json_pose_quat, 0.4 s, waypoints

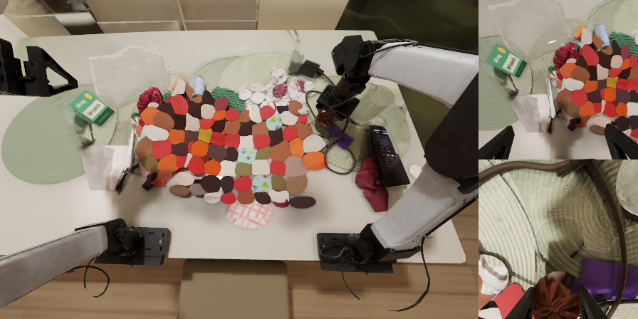R 407 -280 41, 9 -9 -99, -59 -81 2, 46. L 277 354 318, 50 0 -87, -2 -100 -1, 95. Camera 56 4 557, 34 2 -94, 3 -100 -1
{"right": {"position": [0.407, -0.280, 0.041], "rotation": [0.030, 0.949, -0.309, 0.059], "gripper": 0.046}, "left": {"position": [0.277, 0.354, 0.318], "rotation": [0.004, -0.967, 0.011, -0.256], "gripper": 0.095}}

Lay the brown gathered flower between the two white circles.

{"right": {"position": [0.411, -0.282, 0.064], "rotation": [0.022, 0.946, -0.314, 0.080], "gripper": 0.041}}
